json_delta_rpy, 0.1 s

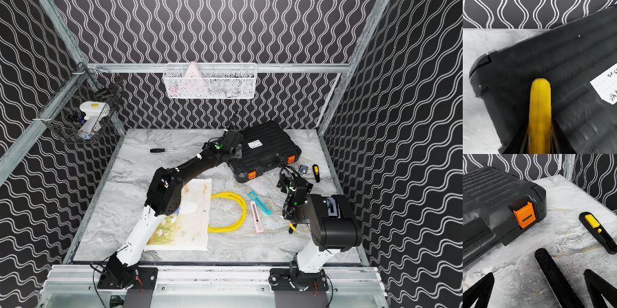R 390 -347 65, 88 -23 -41, -29 -95 -10, 92. L 541 -70 95, 72 -17 -67, -12 -99 12, 20. Camera -120 -68 882, 62 1 -78, 1 -100 0

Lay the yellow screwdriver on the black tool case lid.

{"left": {"position": {"x": 0.1, "y": -1.0, "z": -3.4}, "grip": 0.00}}
